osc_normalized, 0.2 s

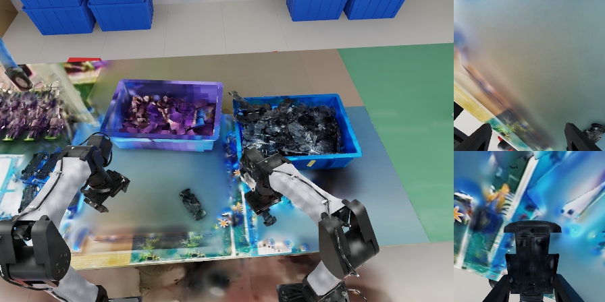R 262 -181 89, 1 0 -100, 45 -89 1, 45. L 310 289 118, -1 0 -100, 81 -58 -1, 77. Camera -86 -49 932, 56 -4 -83, -7 -100 -1

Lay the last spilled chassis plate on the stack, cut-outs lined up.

[0.053, 0.344, -0.019, -0.005, 0.016, 0.108, 0.17, -0.001, 0.003, -0.002, 0.000, 0.000, 0.000, -0.70]
